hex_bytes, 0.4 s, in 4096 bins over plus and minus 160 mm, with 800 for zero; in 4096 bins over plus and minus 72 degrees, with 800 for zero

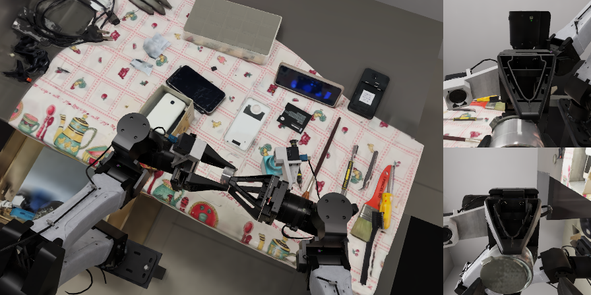R 26 795 200, -92 1 38, 0 100 -4, 60. L 7 788 217, 94 1 -34, -34 -3 -94, 39. Camera 1026, 0 94 33, 100 0 0

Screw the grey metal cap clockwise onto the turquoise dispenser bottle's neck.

7EE8118137FF7FA8025EC80C8128107FB7FF806A1D
